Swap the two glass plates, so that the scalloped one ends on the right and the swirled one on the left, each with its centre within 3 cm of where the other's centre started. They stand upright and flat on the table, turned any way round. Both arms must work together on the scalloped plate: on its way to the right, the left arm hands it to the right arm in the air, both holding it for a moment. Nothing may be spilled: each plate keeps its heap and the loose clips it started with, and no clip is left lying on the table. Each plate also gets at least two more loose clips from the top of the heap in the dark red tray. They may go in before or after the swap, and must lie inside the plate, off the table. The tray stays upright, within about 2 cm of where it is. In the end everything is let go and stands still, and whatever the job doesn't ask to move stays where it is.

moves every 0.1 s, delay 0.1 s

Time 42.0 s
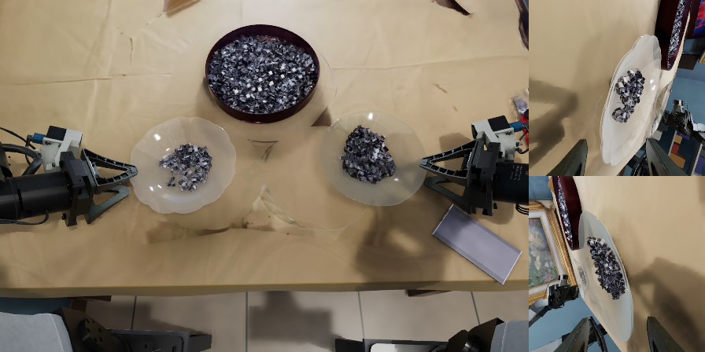C566 R560624311424551539545586475053 L444625307572557540548418532053

R497509510501495498491 L502511509502507503491
R499507509502496498482 L500508508503505504482
R501505508502497498484 L499505507503505504484
R502502508502498498489 L499502506503504504489
R502499508503498497500 L499501505502504503500
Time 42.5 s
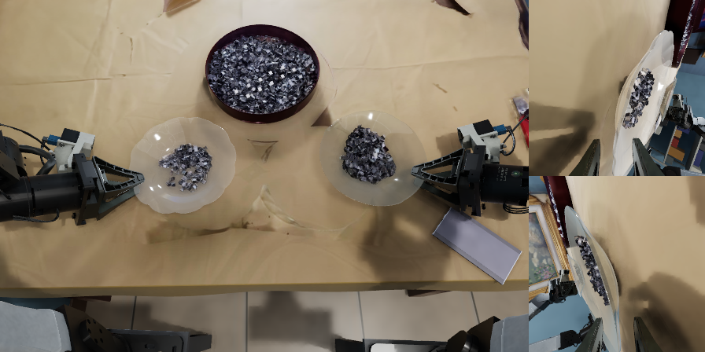C566 R559628311422551536545586475028 L445629307574557536548418531029

R502498508503498497500 L499499505503504504500
R502498507502498498500 L499499506503504504500
R501498507502498498500 L499498506503503504500
R501499506 L499498506503503504500
R500500502501499499491 L499499504502503503491
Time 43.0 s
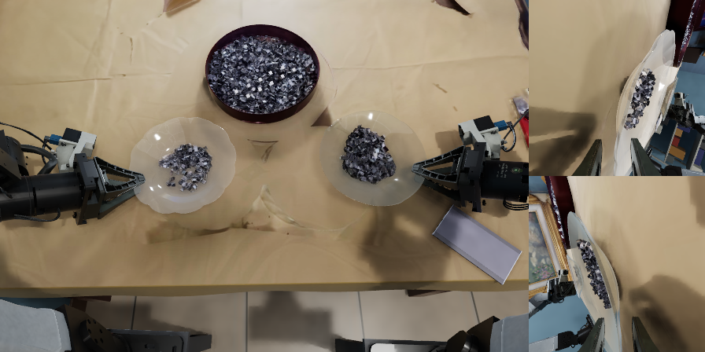C566 R559628313422551536546586477026 L445629308574557535549418530027

R501500501500500499491 L498499503502502502491
R501501500500500499485 L499500501501501502485
R501501500500500499487 L500500500500501501487
R501500500500500499491 L501500499499500500491
hold
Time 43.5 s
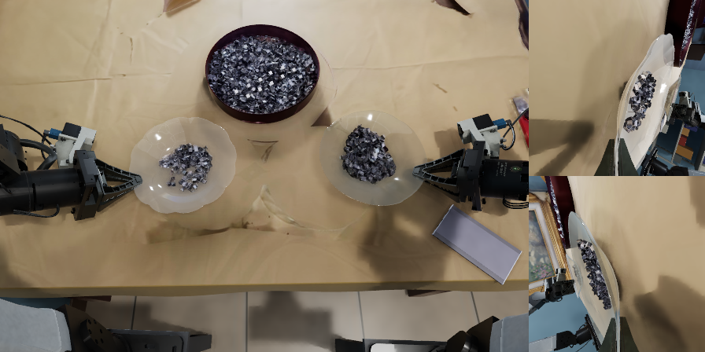C566 R559628313422552536547586478004 L444629309573559535552419527004

hold
hold
R501495500 L500488500
R500490500 L500476500
R501484501 L498463501
R501479501 L495451507505499499497
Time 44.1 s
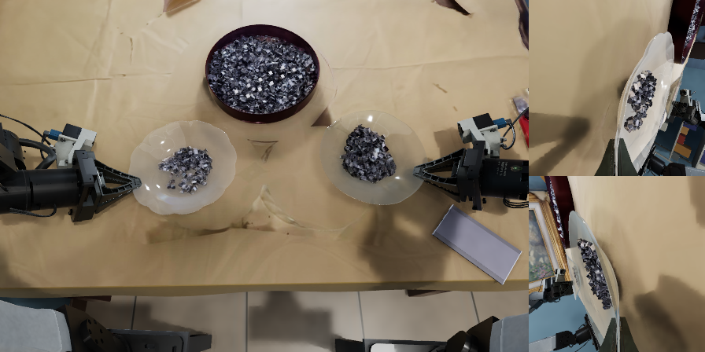C566 R559628313422552535548585478004 L445627307573561531553421531004

R500478502 L495455511508499499497
R500476504503501502497 L493456511509499498497
R499474506504502503497 L493458508508499497497
R498472507506502504497 L492459508509499498497
R498472507506502504497 L491463510510498499497
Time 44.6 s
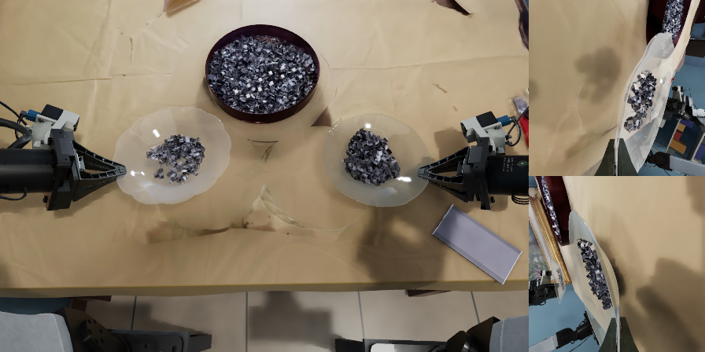C566 R560625311424557531551582474004 L443614307573562528553422533004

R497475507506502504497 L494470509510498499497
R497476507506502504497 L495473507508498498497
R497476507506502504497 L495474506507498497497
R497476507506502504497 L495474507508498498497
R497476507506502504497 L495476507509498498497
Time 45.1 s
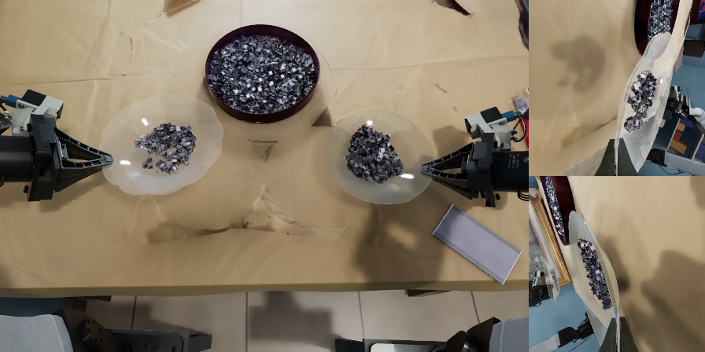C566 R560623312424557531551582474004 L441607308573562529554422532004

R497476506506502505497 L496476506508498498497
R497477506506502505497 L496476506508498498497
R497477507507502504497 L496475507508498498497
R497477507507502504497 L497478506508498498497
R497478507507502504497 L498481506508498498497
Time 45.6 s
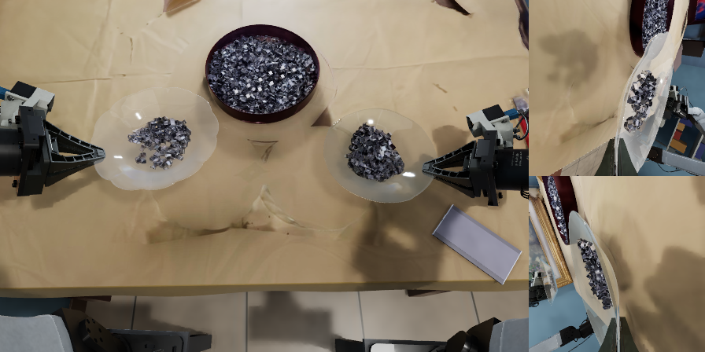C566 R560621312424557531551582474004 L440604308573562529554422532004

R497480507506502505497 L499484505508498497497
R497480506506502505497 L499484505508498497497
R497480506506502505497 L499484505508497497497
R497481506506502505497 L499484505507497497497
R497483507506502504497 L500485505507498497497
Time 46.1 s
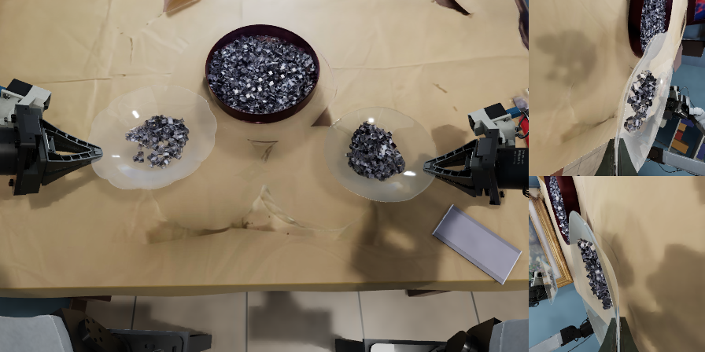C566 R560620312424557532551582475004 L439603308572562530555422530004

R497486506505502504497 L501489505505499497497
R498491504503501504497 L501493504503499497497
R498496502501501503497 L501496502
hold
hold
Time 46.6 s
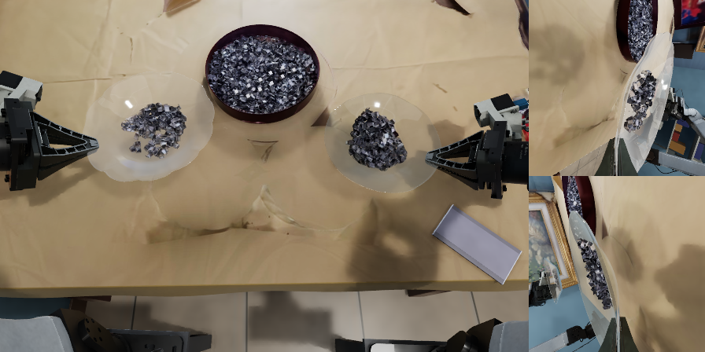C566 R560616313423552536548585478004 L440600309574558535552419527004

hold
R500502499
R500502499
R500502499
R500502499
R500502499
R500502499
R500502499
R489502499
R478501498
R463500494
R455497491497501503497
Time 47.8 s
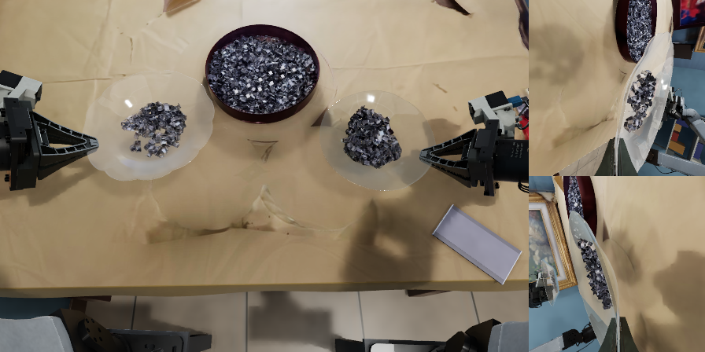C566 R556616315424553537550585481004 L440599310574558535551419527004

R458497492495502504497
R457497491493503506497
R456498492493503506497
R455499491492503505497
R455500490491504505497
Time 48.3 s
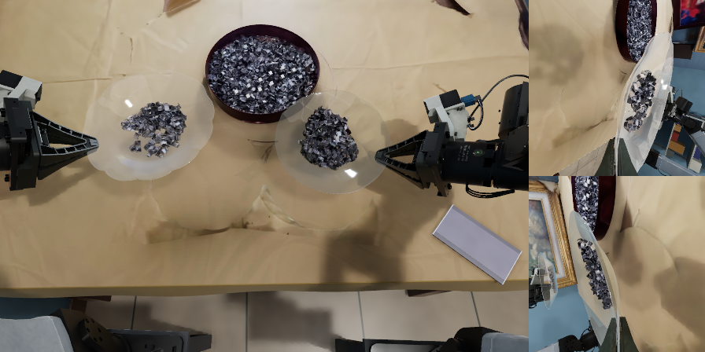C566 R538615314423551537550586487004 L440599310574558535551419527004

R457502491490505503497
R459504492489506502497
R461505494490506501497
R462506496491507500497
R464506497493507499497
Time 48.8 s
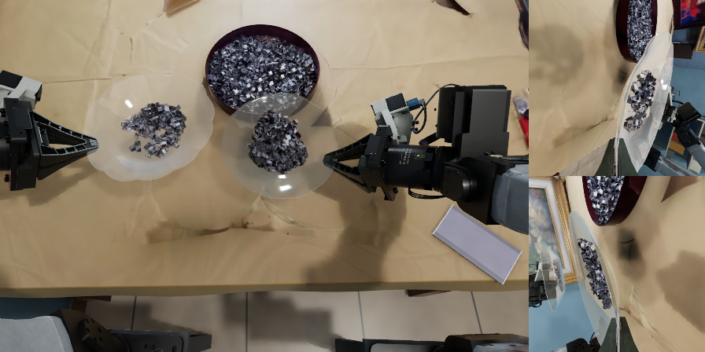C566 R518614311419548534546587486004 L440599309574558535552419527004

R464506498494508499497
R465506500495508498497
R466507502495508497497
R466509504496509497497
R466509507497510496497
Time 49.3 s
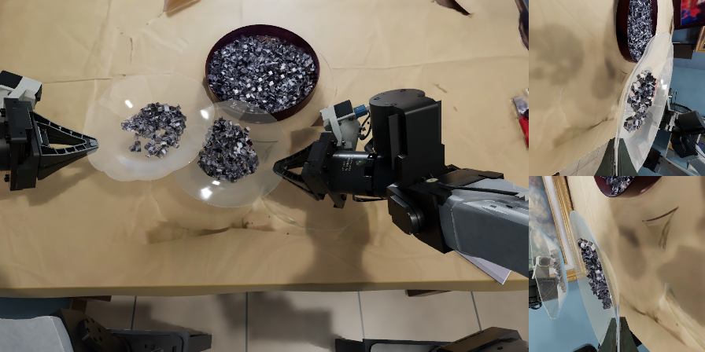C566 R500613308418548531545588483004 L440599309574558535552419527004

R466507510499510497497
R479503515500510497497
R481501520503510498497
R481499522505510498497
R478500519505508498497
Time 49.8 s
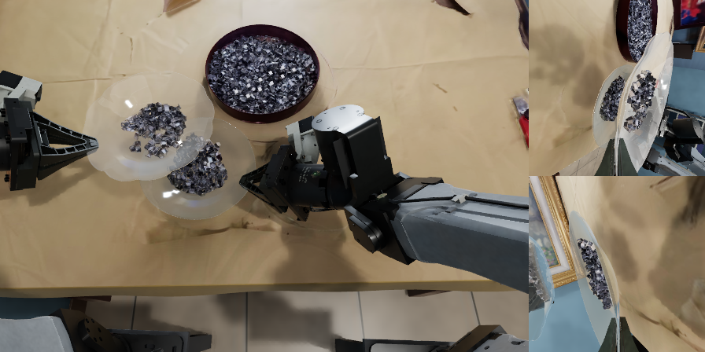C566 R488618305419551529546586478004 L440599309574558535552419527004

R481500518505508499497
R486498519505508499497
R491499520505508499497
R494500520506508499497
R496502519506507499497
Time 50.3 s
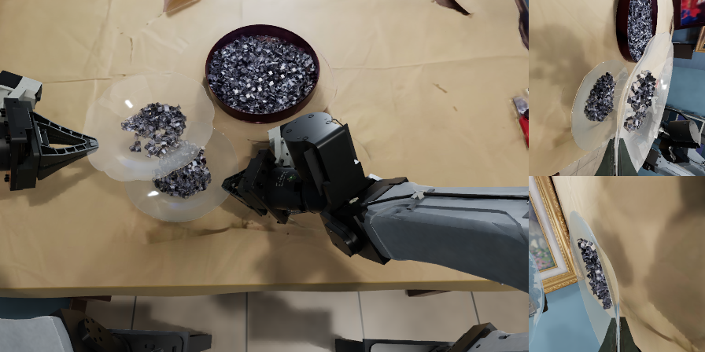C566 R481620305420552530547585476004 L440599309574558535552419527004

R497503518506506499497
R497503517506506499497
R497504516506506499497
R498502515505506499497
R499501514505506498497
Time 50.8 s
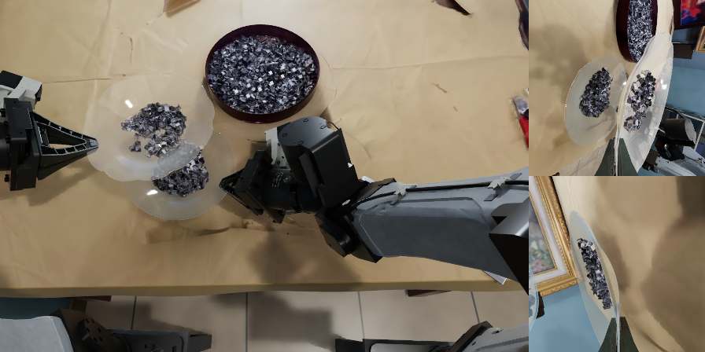C566 R480623306420551531546586477004 L440599309574558535552419527004

R500499514505506498497
R500497514505506498497
R500497514505506498497
R500497514505506498497
R500497513505506499497
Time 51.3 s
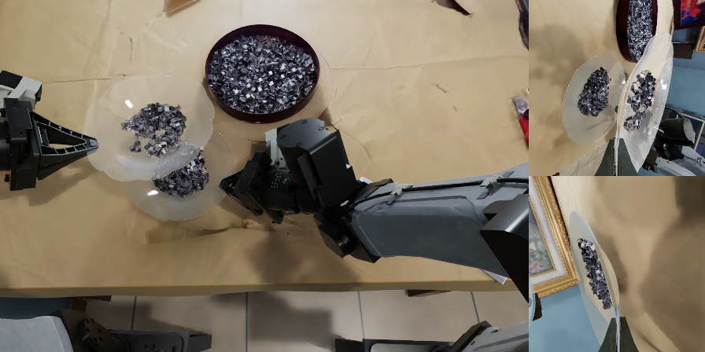C566 R480624306420552532546586477004 L440599309574558535552419527004

R500497512504504499497
R500498508503503500497
R500498504
hold
hold
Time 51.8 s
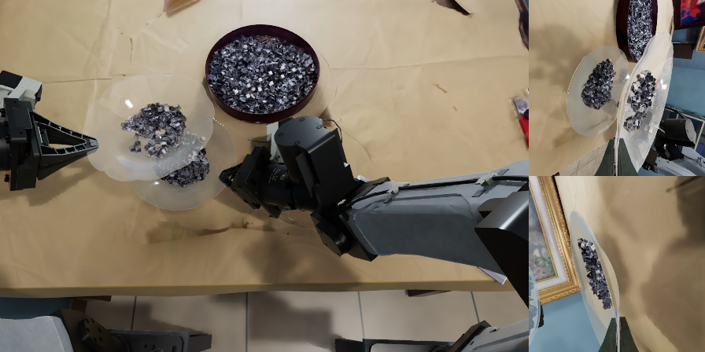C566 R480623309422551537546586479004 L440599309574558535552419527004

hold
hold
R498507500
R497515502
R498519501
R500518499
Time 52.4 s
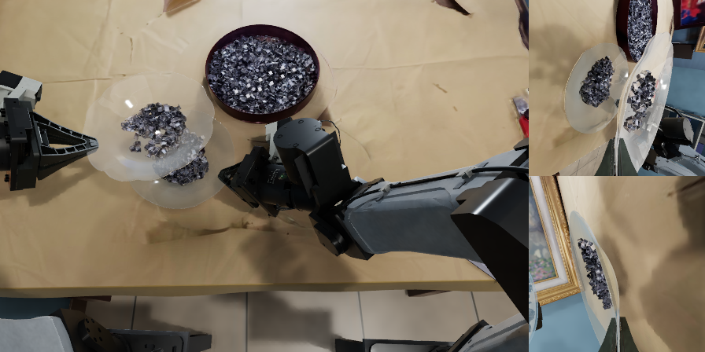C566 R479625310422550538545587480004 L440599309574558535552419527004

R500509498
R500503498
R500502498
R500502498
R500502498499500499524
R500502498499500499524
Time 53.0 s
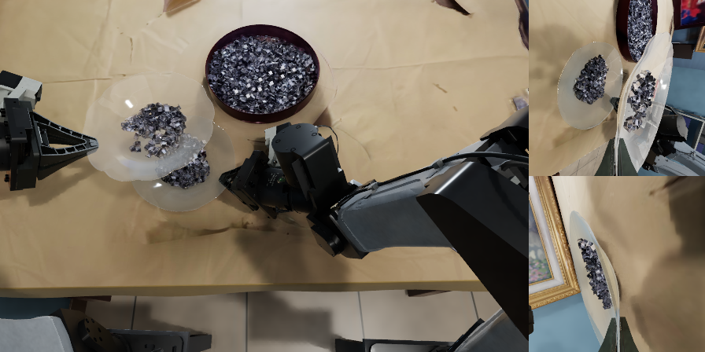C566 R479628310422550538545587480008 L440599309574558535552419527004

R501503497498500499515
R503505496
R504505497
R503505497
R511498494500501500500
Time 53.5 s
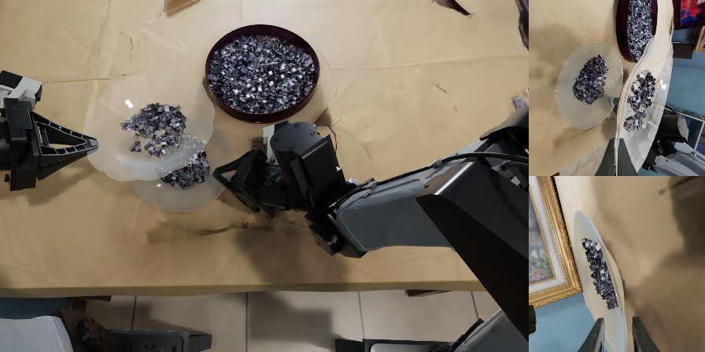C566 R478627311422549538545587480027 L440599309574558535552419527004

R518490491501502501500
R528481487502503502500
R532474488503504503500
R526483492502504501500
R527485495502503499500 L507501500
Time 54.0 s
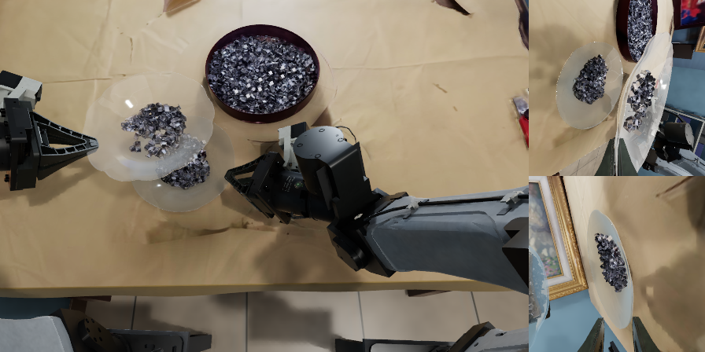C566 R485620307421546541542589481027 L440599309574558535552419527004

R531485496501503497500 L514502500
R536479497502503497500 L519503499
R537477499505502498525 L531508497498501498497
R540482499505501497525 L539512496496500497497
R542487497504500496512 L544512495495500496497
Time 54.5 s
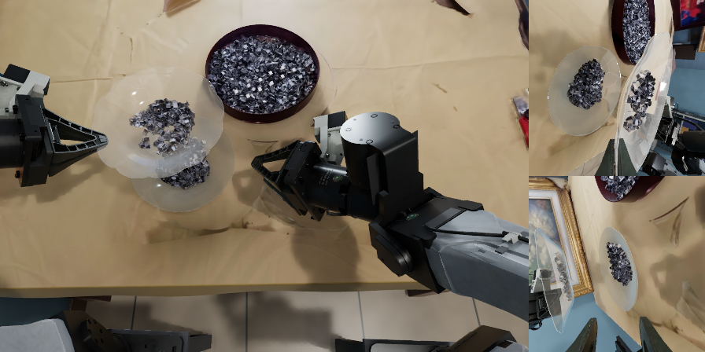C566 R498610307425547546542588479045 L444599311571560537555420523004

R528493496503499497500 L532509494493498495497
R527492497504498497500 L532511494492498494497
R532493497503498496500 L536515496494498496497
R538487500505499497500 L544517494494499496497
R529482502508498498500 L542519492492498496497
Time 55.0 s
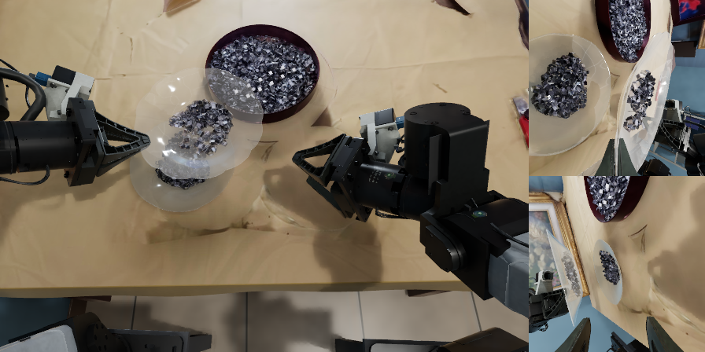C566 R513608306429552548546585474051 L458602312572558538555419520004

R519481504509497499500 L535520492490496497497
R513484504508496499500 L528521493490496498497
R511487503506497499500 L521520494491496499497
R509488503505498499500 L516518496493496500497
R506489503505498499500 L513516496494497501497
